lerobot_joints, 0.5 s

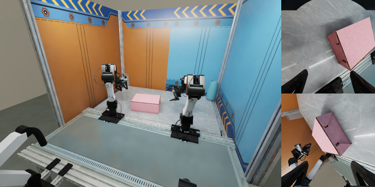R joints 10 67 48 -45 -48 55, 225 -137 174, 17 78 -60, -46 -48 -75, 93. L joints 25 74 63 -77 34 38, 228 309 169, 26 -49 -83, -29 -86 42, 93. Camera -828 -270 634, 86 33 -39, 36 -93 0
{"right_j1.pos": 10.0, "right_j2.pos": 67.0, "right_j3.pos": 48.3, "right_j4.pos": -44.9, "right_j5.pos": -47.9, "right_j6.pos": 54.8, "right_grip.pos": 99, "left_j1.pos": 24.9, "left_j2.pos": 74.3, "left_j3.pos": 63.0, "left_j4.pos": -76.7, "left_j5.pos": 33.6, "left_j6.pos": 38.0, "left_grip.pos": 99}

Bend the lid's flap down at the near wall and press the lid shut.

{"right_j1.pos": 6.0, "right_j2.pos": 80.1, "right_j3.pos": 59.4, "right_j4.pos": -61.0, "right_j5.pos": -54.1, "right_j6.pos": 37.6, "right_grip.pos": 100, "left_j1.pos": 25.0, "left_j2.pos": 74.2, "left_j3.pos": 63.2, "left_j4.pos": -77.8, "left_j5.pos": 36.5, "left_j6.pos": 39.2, "left_grip.pos": 100}
